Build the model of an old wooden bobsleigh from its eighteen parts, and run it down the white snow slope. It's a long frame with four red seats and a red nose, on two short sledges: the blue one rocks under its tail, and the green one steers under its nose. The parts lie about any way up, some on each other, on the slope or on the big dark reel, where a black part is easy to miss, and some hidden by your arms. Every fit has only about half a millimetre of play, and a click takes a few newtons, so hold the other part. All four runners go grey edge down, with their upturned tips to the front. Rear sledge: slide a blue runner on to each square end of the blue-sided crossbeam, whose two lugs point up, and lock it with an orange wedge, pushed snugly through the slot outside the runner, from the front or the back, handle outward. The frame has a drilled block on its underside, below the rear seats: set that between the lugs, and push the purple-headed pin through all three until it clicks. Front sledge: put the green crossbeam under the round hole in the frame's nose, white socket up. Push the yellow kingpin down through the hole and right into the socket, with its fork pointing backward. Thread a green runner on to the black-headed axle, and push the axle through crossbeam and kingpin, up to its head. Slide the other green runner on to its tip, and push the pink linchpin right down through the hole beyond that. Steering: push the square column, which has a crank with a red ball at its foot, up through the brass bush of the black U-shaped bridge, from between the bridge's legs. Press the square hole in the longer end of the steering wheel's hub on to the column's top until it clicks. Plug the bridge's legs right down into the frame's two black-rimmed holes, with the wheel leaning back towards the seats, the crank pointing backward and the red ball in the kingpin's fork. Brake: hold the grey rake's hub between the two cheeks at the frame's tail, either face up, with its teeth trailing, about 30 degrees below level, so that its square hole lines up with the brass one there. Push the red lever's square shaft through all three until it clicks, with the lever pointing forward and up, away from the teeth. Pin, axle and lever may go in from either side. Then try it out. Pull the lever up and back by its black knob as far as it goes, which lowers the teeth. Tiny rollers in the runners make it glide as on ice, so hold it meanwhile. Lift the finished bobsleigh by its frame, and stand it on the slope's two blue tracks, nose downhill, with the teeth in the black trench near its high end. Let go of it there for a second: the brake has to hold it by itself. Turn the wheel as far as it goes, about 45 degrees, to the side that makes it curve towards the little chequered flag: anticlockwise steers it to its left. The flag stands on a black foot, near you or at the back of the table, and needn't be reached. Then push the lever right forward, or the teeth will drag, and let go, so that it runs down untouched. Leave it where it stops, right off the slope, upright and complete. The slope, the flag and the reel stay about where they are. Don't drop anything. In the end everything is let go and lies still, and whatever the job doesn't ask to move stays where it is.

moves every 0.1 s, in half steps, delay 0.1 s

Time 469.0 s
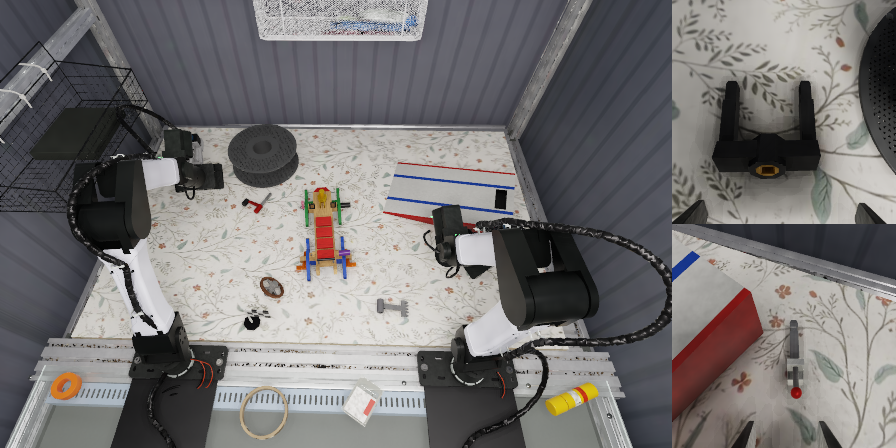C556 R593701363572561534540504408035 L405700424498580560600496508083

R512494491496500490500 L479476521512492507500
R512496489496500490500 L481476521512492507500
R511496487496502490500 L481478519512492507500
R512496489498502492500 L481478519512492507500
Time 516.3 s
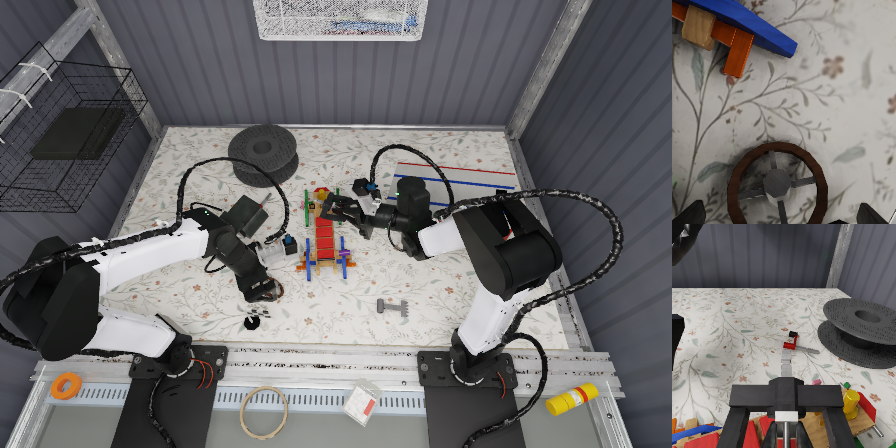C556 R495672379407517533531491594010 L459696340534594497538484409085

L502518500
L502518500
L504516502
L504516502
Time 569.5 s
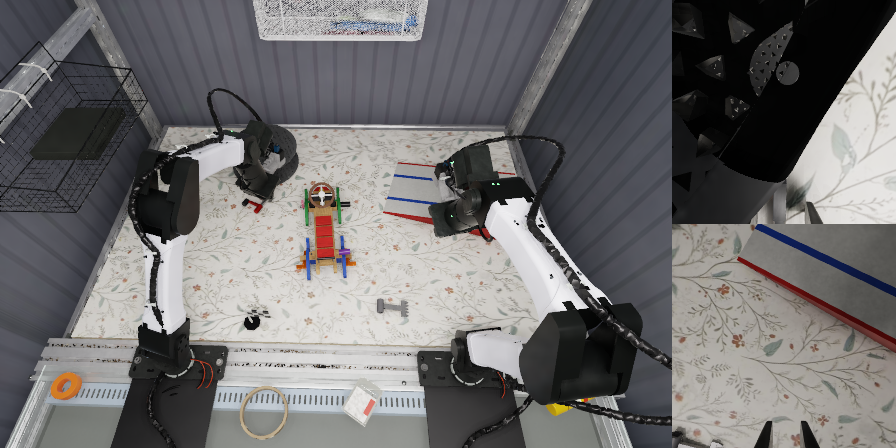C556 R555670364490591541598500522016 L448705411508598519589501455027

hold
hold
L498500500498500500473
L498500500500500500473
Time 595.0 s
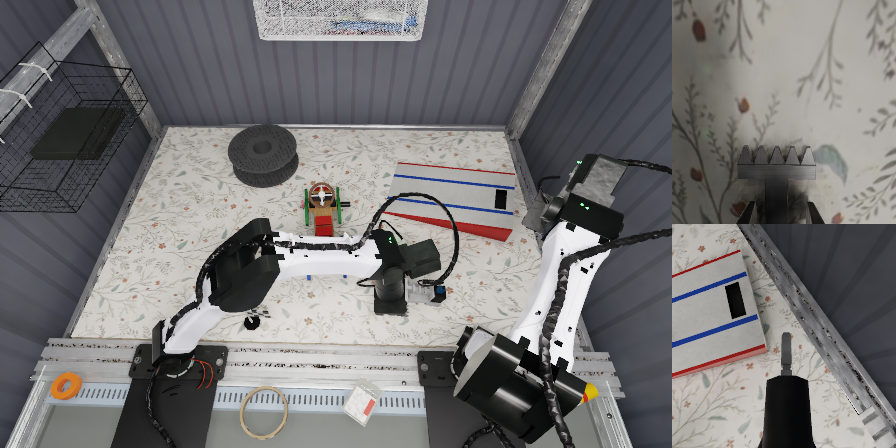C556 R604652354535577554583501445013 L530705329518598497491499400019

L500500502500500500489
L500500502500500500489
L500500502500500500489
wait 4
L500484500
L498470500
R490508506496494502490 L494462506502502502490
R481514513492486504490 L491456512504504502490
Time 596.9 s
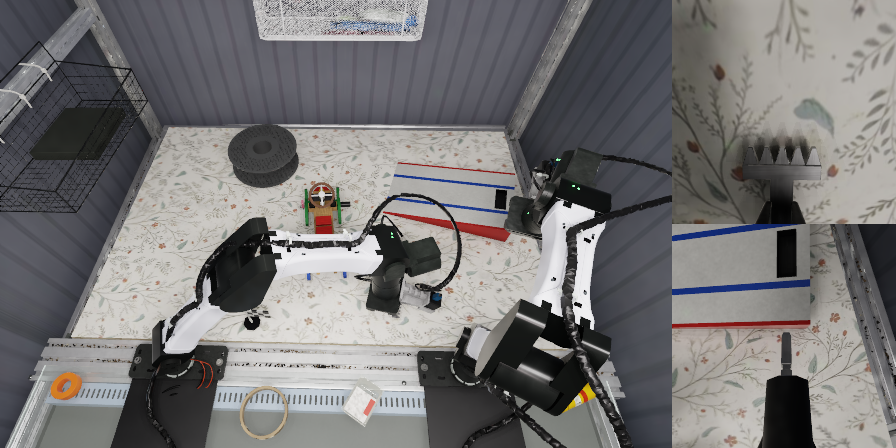C556 R593663360510588546596503473013 L525701330509600498473501404011

R426524511481448521490 L473438523514524503490
R422526506481448523490 L473436523514524503490
R418524502481448525490 L473430525516524503490
R418522500481448527490 L473428525516524503490
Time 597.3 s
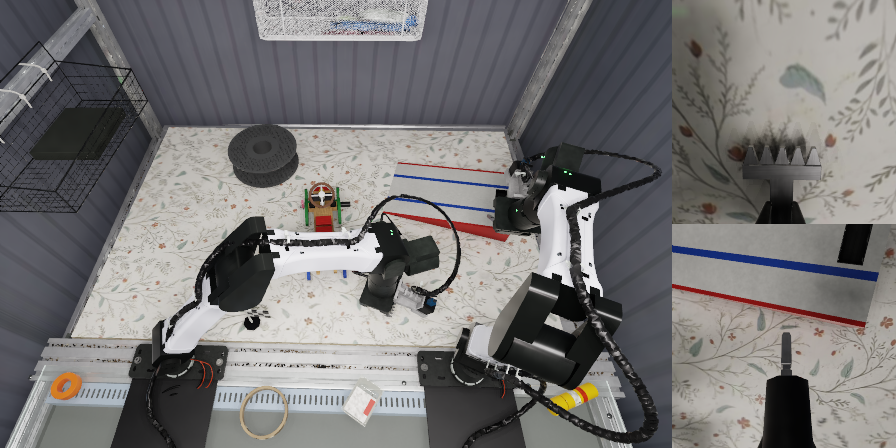C556 R585669362493592538599510494013 L522700331503600500461501408011

R418520498481448527490 L471426525514526503490
R416520494481450529490 L469428523514526505490
R415518490483450531490 L467430524514526505490
R413516486481450533490 L467432524514526505490
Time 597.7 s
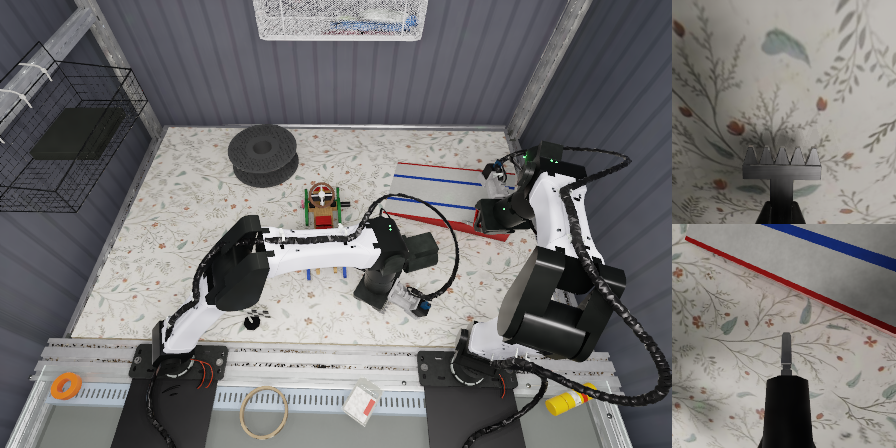C556 R577673364478593528597518513013 L519697332499600503450502414011

R413514484482450535490 L465432522512528507490
R411512482482452537490 L465434524512528507490
R411512478482452539490 L463434524512528507490
R411510472482454541490 L461434522512530509490
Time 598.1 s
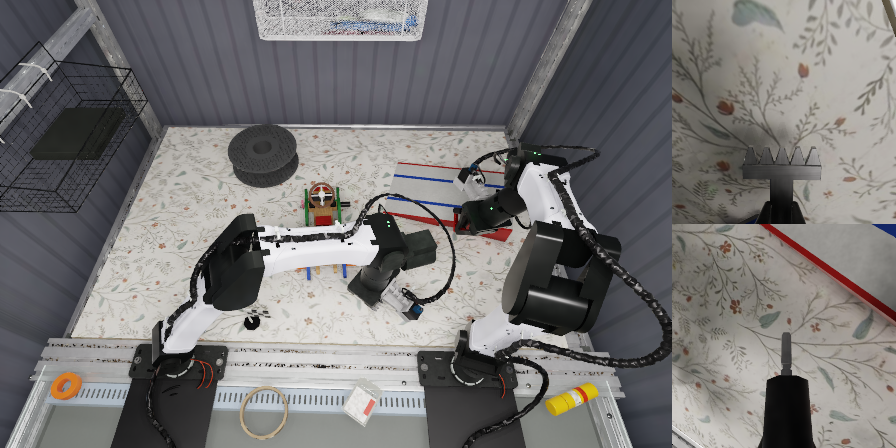C556 R566678364461591514588532535013 L515694334495600506436501423011

R411508470480454543490 L459434522510530510490
R410506468480456543490 L459436522511532512490
R408502466480458545490 L457436522511532512490
R408500464478460547490 L457436522511532512490
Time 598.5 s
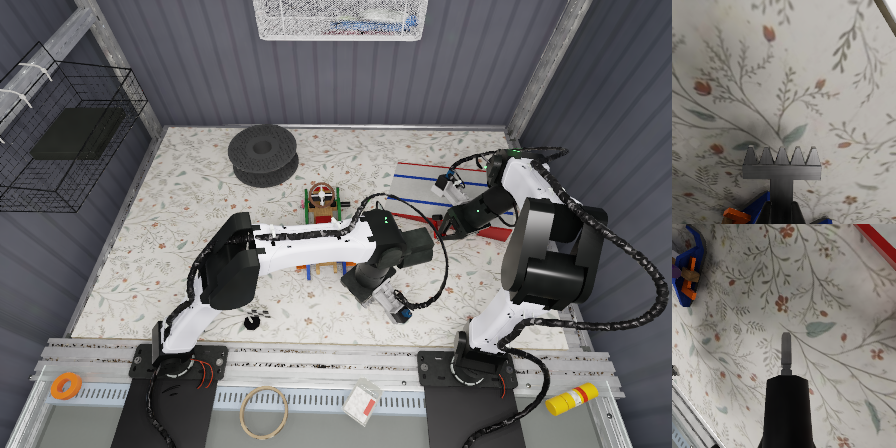C556 R557682363448586501575545549013 L512692335490599508426498432011

R410498462478462549490 L455436522509534512490
R410498460476462551490 L451438522509534514490
R410496456474466551490 L449442522509536518490
R410494456474468553490 L445446521507538520490
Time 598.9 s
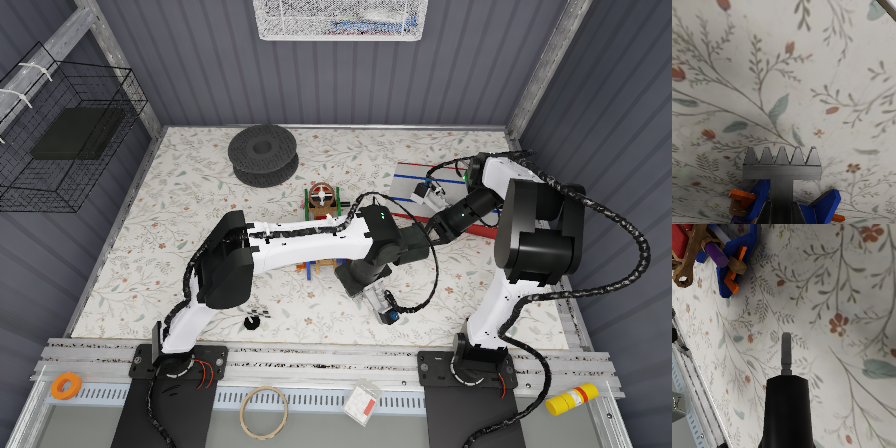C556 R545687360435574482552561560013 L507688337485598512415494448011

R410494454472472555490 L441448519507540522490
R410492454472474555490 L439448519505542524490
R412492454470478555490 L435450519505544526490
R414488456470482553490 L433456519503542528490
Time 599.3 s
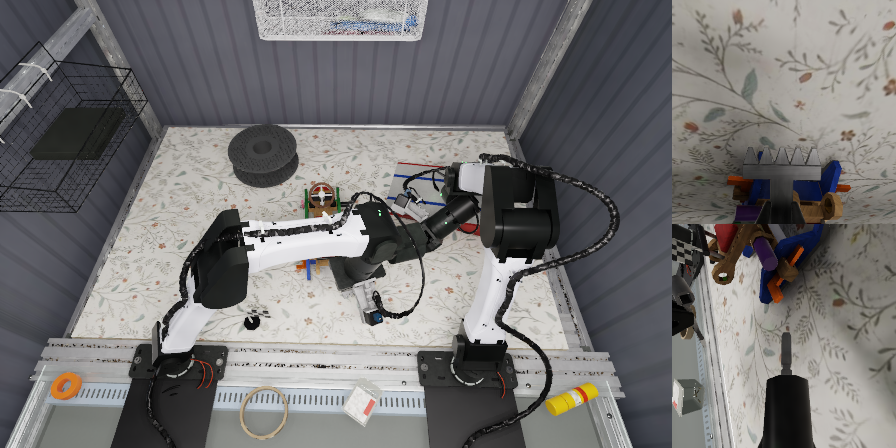C556 R535691356427560467531572562013 L504686338480597516408487463011

R436480465472490543490 L441462515503532522490
R445476468474496537490 L445464515503528522490
R451474472473498533490 L449466514503526520490
R455476474473500529490 L453466512503522518490
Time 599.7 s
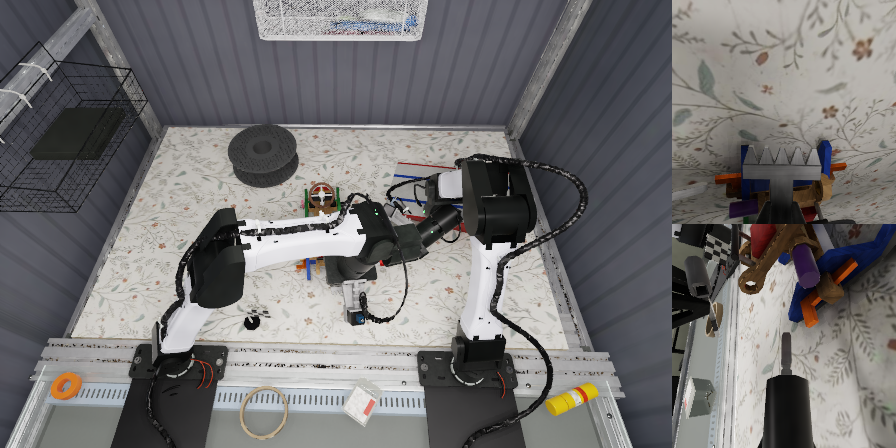C556 R525695352421542456509579561013 L499685340474595520404478482011

R463478476471500523490 L454476510503518514490
R471474479473502517490 L458482510503512512490
R475472481473504515490 L464486510504510510490
R477472481472504511490 L475486513506508506490
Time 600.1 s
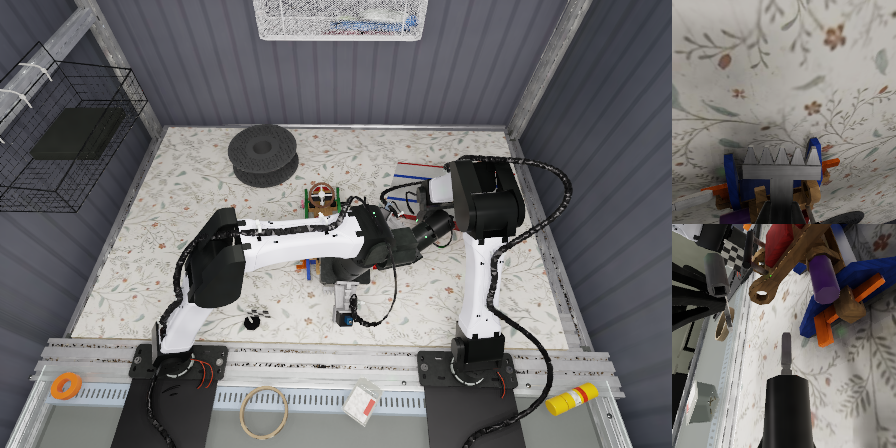C556 R521696351418535454500580560013 L495687340470593520405471491011

R481472483472504509490 L476482511506506504490
R485474483472504507490 L478482511506502502490
R487474483472504505490 L480484511506500502490
R487474483470504505490 L480486509506500502490
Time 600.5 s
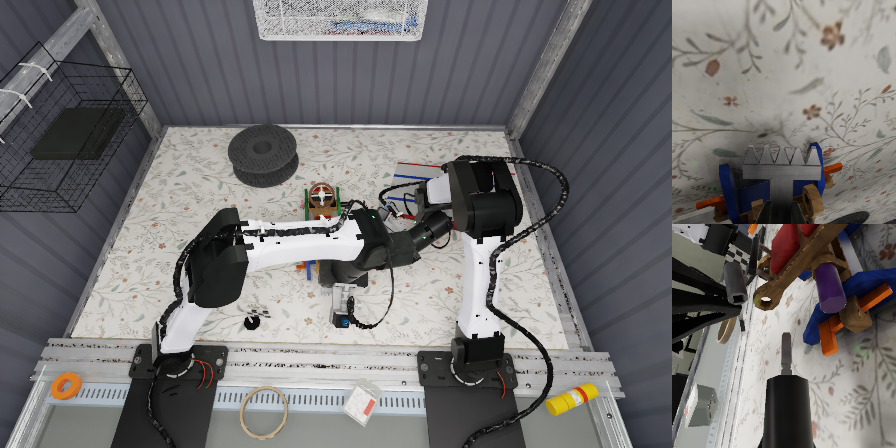C556 R520696351417533454498580560013 L494689340469593521405470494011

R487474483470502505490 L480482509506500502490
R491476484474502503490 L480478509506500502490
R495476486478502501490 L480476509
R497480488482502499490 L478474507
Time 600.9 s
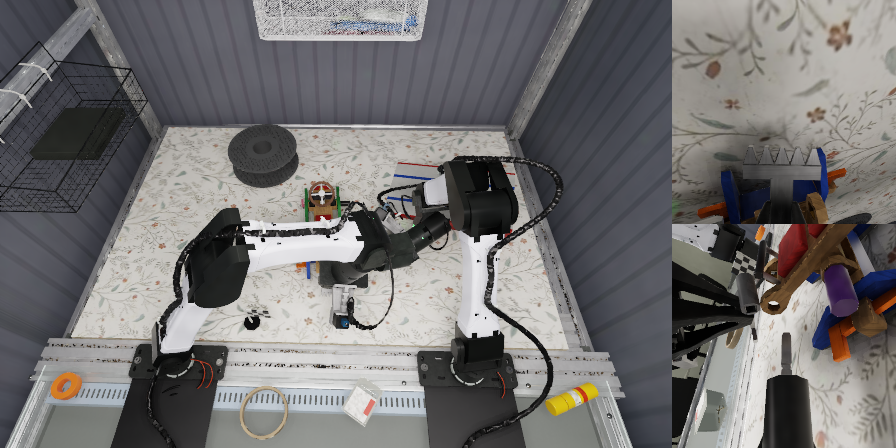C556 R518694350416528453497583556013 L494690341469593522405470494011

R500486490486500499490 L478474507
R502490492490500498490 L478474507
R502496494 L480474507
L484480505
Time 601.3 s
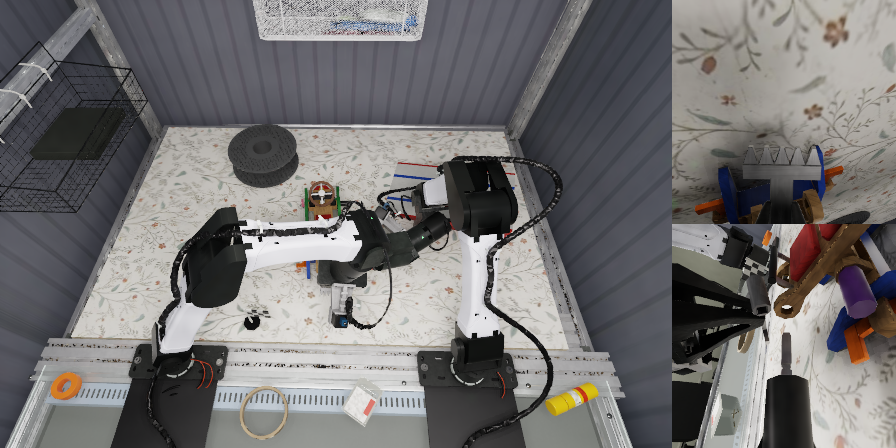C556 R518692349416525452497586551013 L494690341470593522405470494011

L486488501
L490498498
L494502498
hold
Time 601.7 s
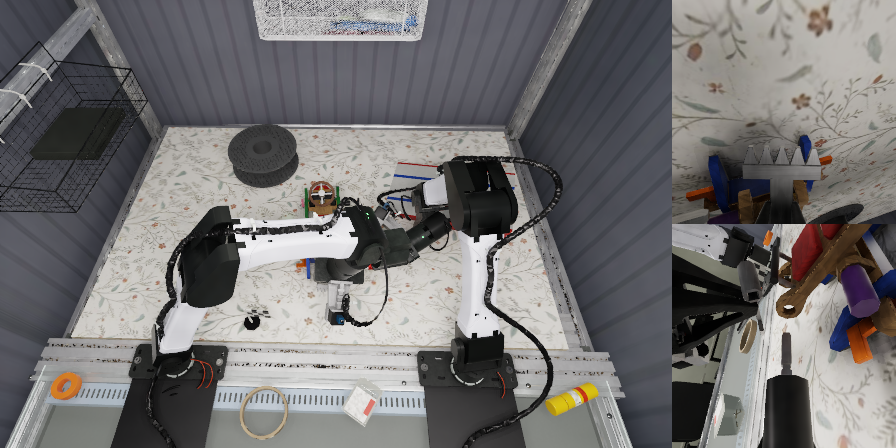C556 R518692348416524452497587549013 L492687342469592524405470493011

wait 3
L500504502
L498508504
L496510506498498498490
L498510508
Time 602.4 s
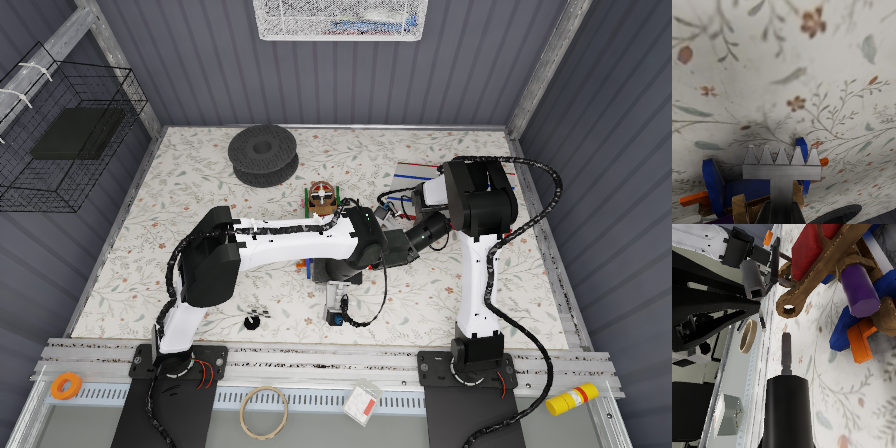C556 R518692348416524452497587549013 L491688342467592523406468493011

L502512508
L506512504500500494490
L510510502500500492490
L512506501500500492490
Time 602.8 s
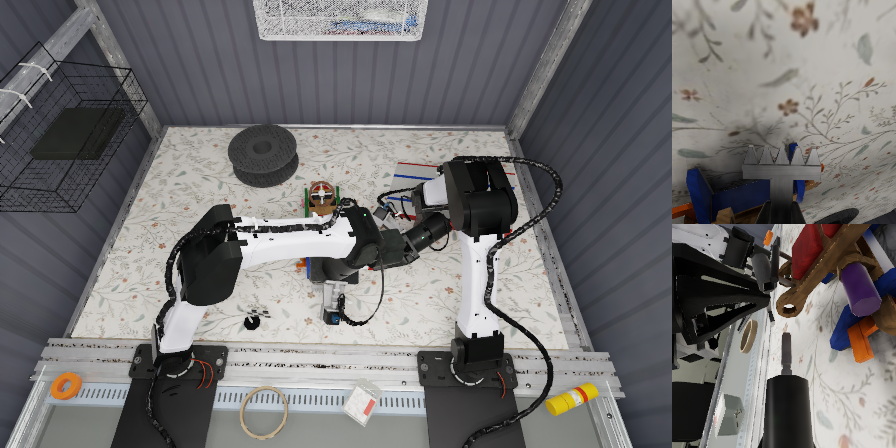C556 R518692348416524452497587549013 L489689343466591522406467493011

L512506501500500492490
L510506502500500492490
L512506499500502494490
L516504497500502494490
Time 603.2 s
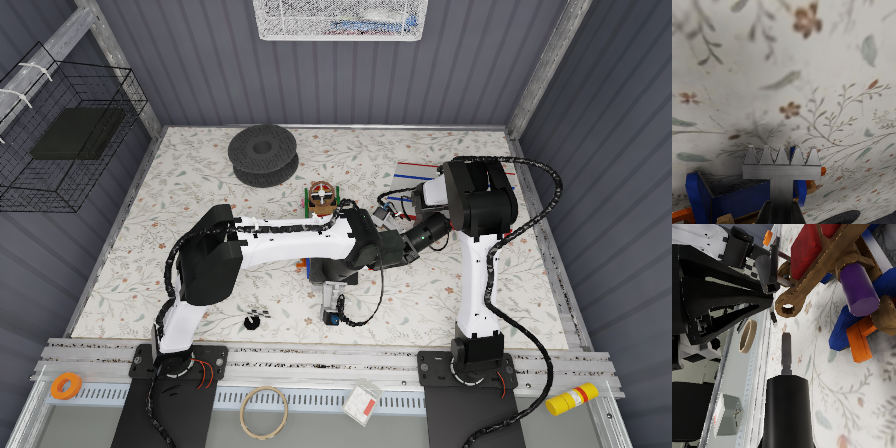C556 R518692348416525452497587549013 L489690343466591522406467493011

L520502499500502494490
L522502499500502494490
L522502499500502494490
L524502499500502494490
L524502499500502494490
L522502499500500494490
L520504499
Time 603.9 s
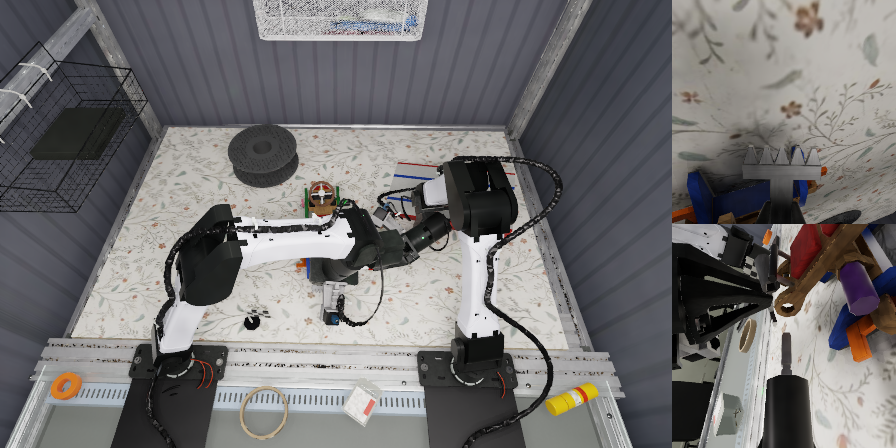C556 R518692348416525452497587550013 L489690343467592523406467493011

L520504499
L516506497
L510510498
L506512498
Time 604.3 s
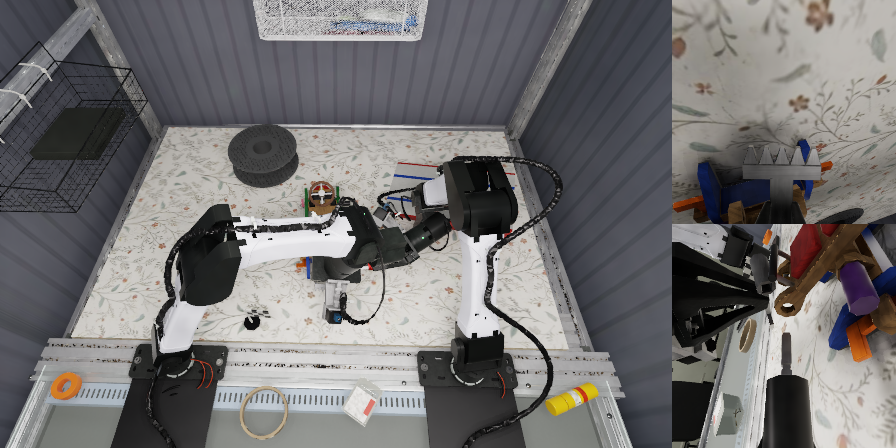C556 R518692348416525452497587550013 L491689343469592523405469493011

L506510498
L504504498
hold
hold
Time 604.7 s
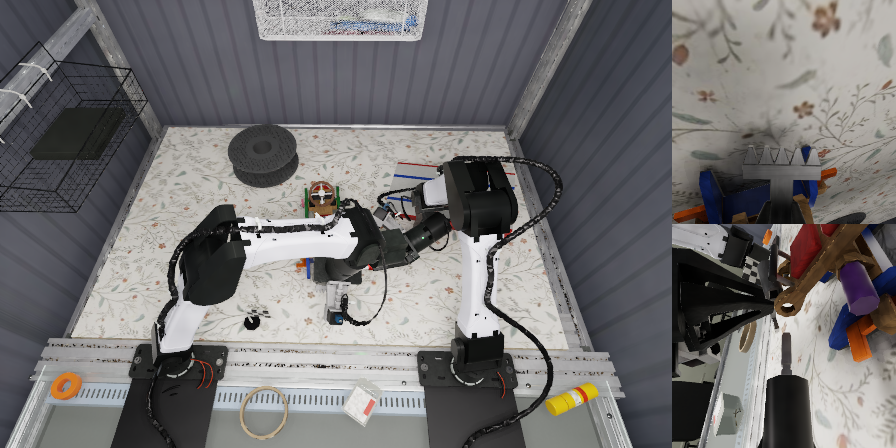C556 R518692348416525452497587550013 L491691343468592522405469493011

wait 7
L500496500
L502496500
L502496502500500496490
L500498504500500492490
L498500504500500490490
L498498504502498490490
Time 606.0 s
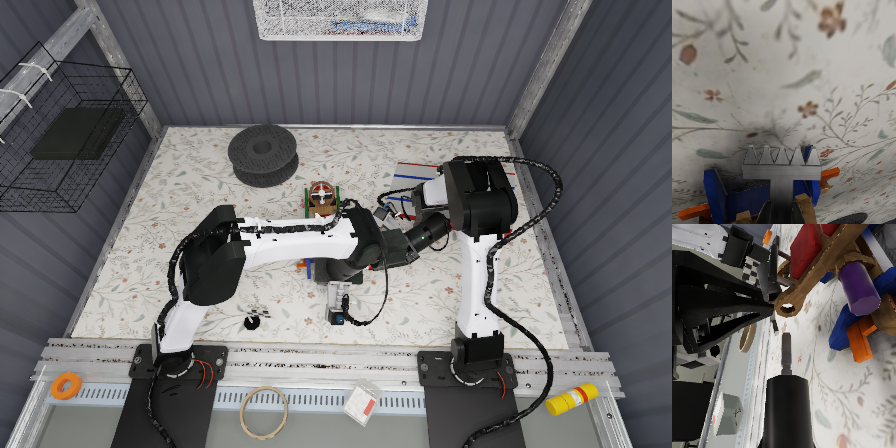C556 R518692348416525452497587550013 L492691343469593522405470493011

L500496504501500488490
L500494504501500488490
L500496502501500488490
L500496504499500488490
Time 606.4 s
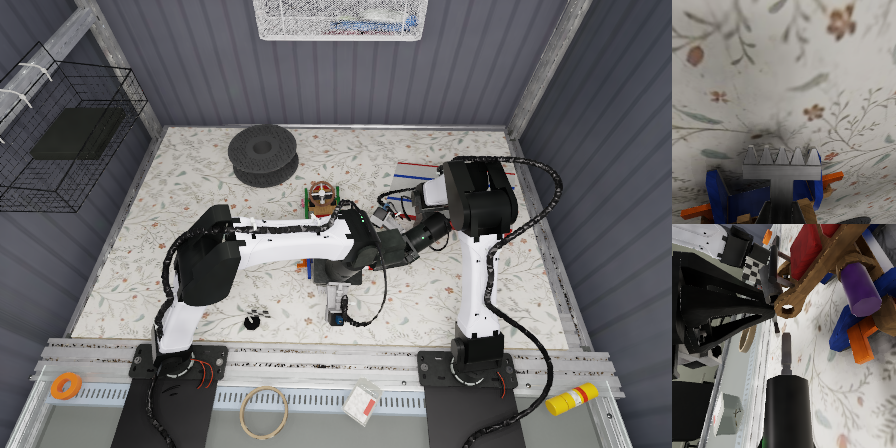C556 R518692348416525452497587550013 L492692343473593523404474492011

L500496504499500486490
L500496504499500486490
L500496504501500486490
L500496506501502488490
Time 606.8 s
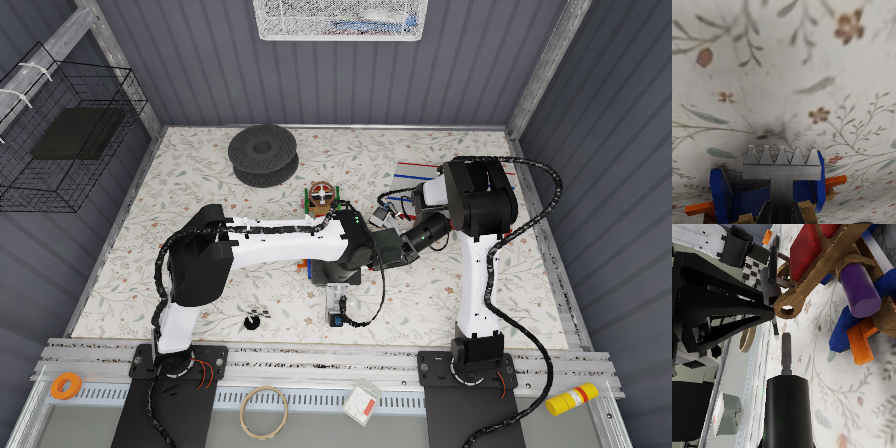C556 R518692348416525452497587550013 L492692342477594523403478492011

L500498506501502486490
L500498508499502486490
L502496508499502486490
L502496508499502488490
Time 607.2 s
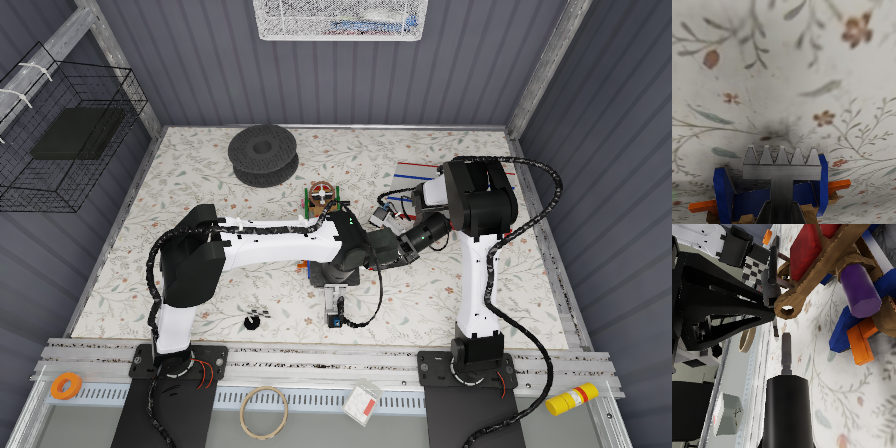C556 R518692348416525452497587550013 L493692342482595524402483492011

L502496508501502486490
L500498508501502486490
L500496508501502486490
L500496508501500488490
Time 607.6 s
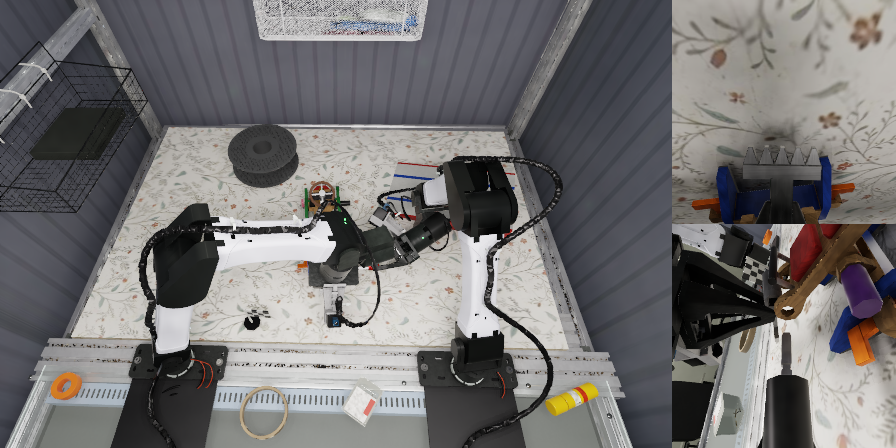C556 R518692348416525452497587550013 L493692342486596524401488492011

L502496508501500488490
L500498508501500486490
L500498508501500486490
L500496508501502488490
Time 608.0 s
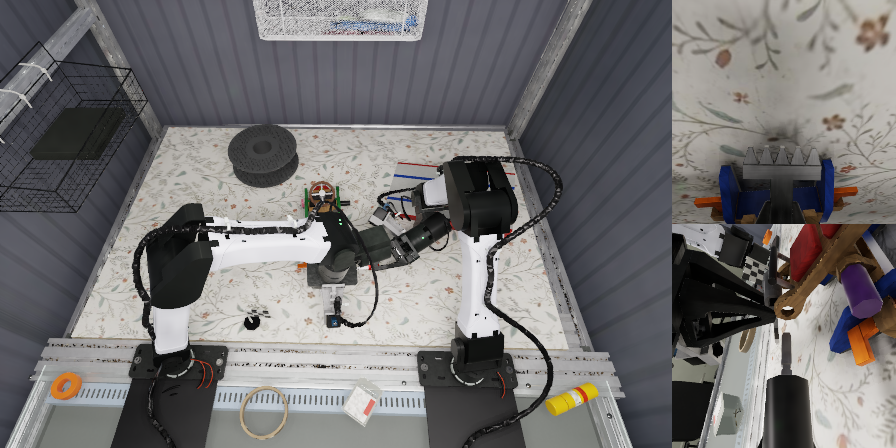C556 R518692348416525452497587550013 L493692342490597524401491492011

L500496508501502488490
L498498508501502488490
L500498508501502486490
L500496508501500488490
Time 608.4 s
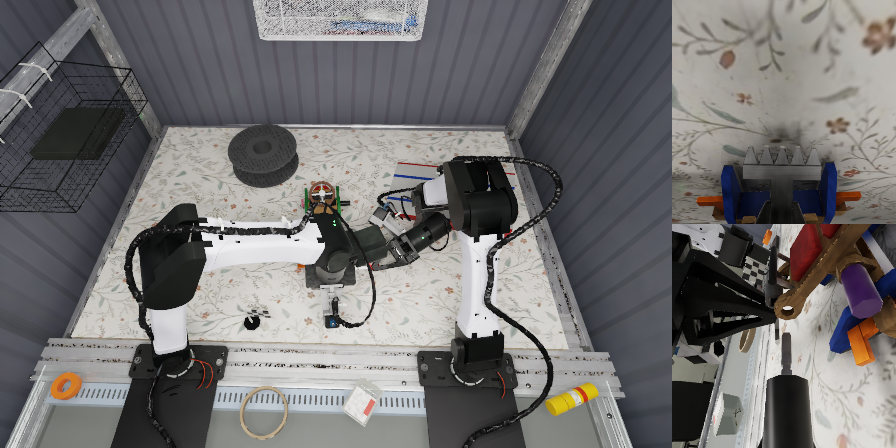C556 R518692348416525452497587550013 L493693342493597524400495492011

L500496508502500490490
L500496508502500492490
L498496508500500494490
L498496508
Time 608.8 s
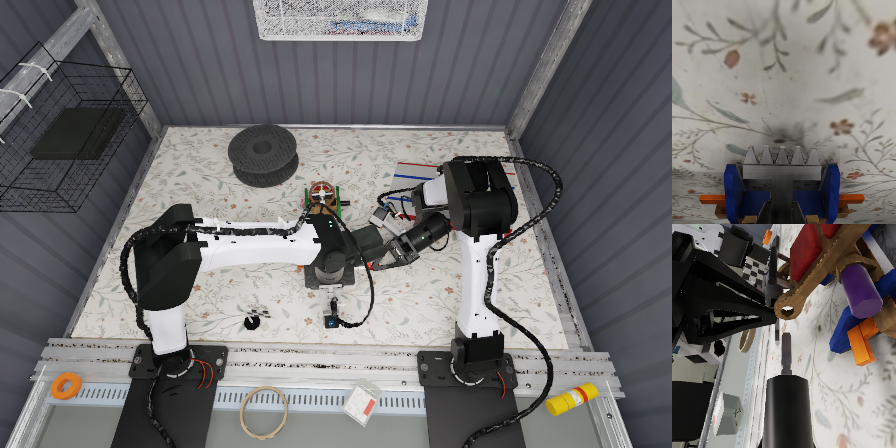C556 R518692348416525452497587550013 L493693342496597524400498492011

L498496508
L500498504
hold
hold
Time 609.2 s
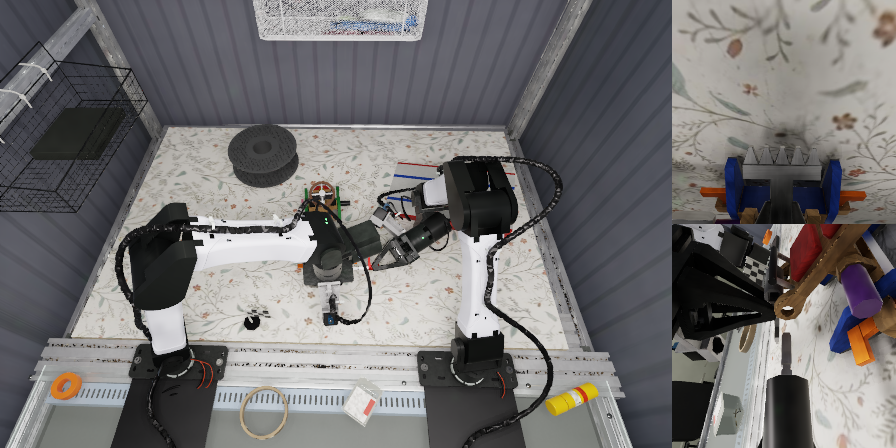C556 R518692348416525452497587550013 L493692343498597524400500492011

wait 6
L500504498
L502506494500502500490
L502510494
L502510496
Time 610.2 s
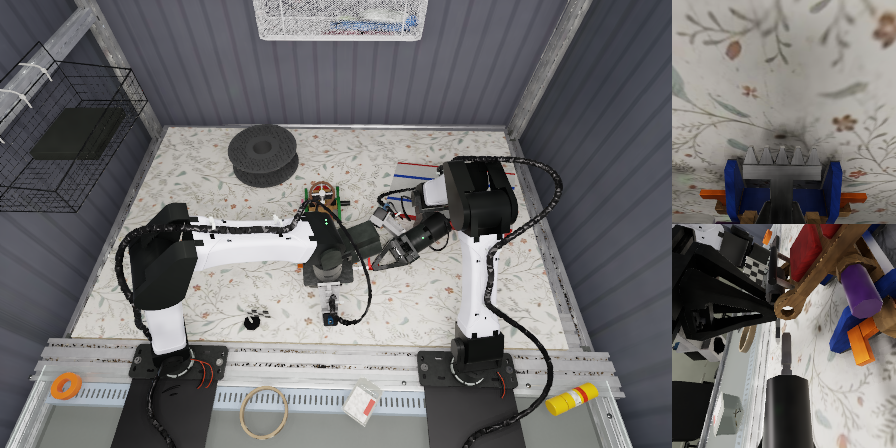C556 R518692348416525452497587550013 L493693343498597524400500492011

L504510496
L504510496
L504510494
L504512494
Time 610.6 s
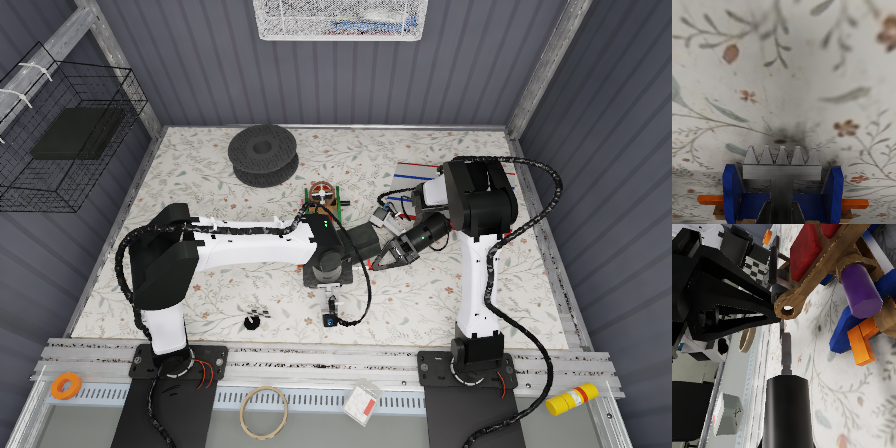C556 R518692348416525452497587550013 L493694343499597524400501492011

L504512496
L502512496
L502510496
L502508496
